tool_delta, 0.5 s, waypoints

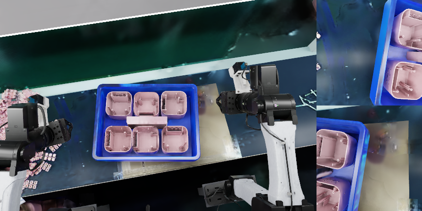R 222 789 279, -28 89 37, 96 24 16, 59. L -302 790 186, 14 89 44, 96 -23 17, 60. Camera 1051, 0 95 31, 100 0 0

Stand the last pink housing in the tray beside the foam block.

R500500500500500500502 L500501497500500500501
